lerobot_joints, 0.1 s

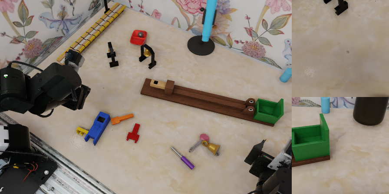R joints -1 90 16 57 1 -3, 378 -319 91, 96 -5 -29, -3 -100 6, 93. L joints -37 49 38 -46 -36 -34, 228 255 148, 71 21 -68, 18 -98 -12, 65. Camera -7 -140 714, 46 30 -83, 54 -84 -1
{"right_j1.pos": -1.1, "right_j2.pos": 89.9, "right_j3.pos": 16.4, "right_j4.pos": 56.9, "right_j5.pos": 1.2, "right_j6.pos": -3.1, "right_grip.pos": 100, "left_j1.pos": -37.3, "left_j2.pos": 48.6, "left_j3.pos": 37.7, "left_j4.pos": -46.3, "left_j5.pos": -36.1, "left_j6.pos": -33.8, "left_grip.pos": 70}

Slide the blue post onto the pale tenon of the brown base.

{"right_j1.pos": -1.1, "right_j2.pos": 89.9, "right_j3.pos": 16.4, "right_j4.pos": 56.9, "right_j5.pos": 1.2, "right_j6.pos": -3.1, "right_grip.pos": 100, "left_j1.pos": -44.2, "left_j2.pos": 52.8, "left_j3.pos": 43.0, "left_j4.pos": -59.1, "left_j5.pos": -31.5, "left_j6.pos": -47.8, "left_grip.pos": 65}
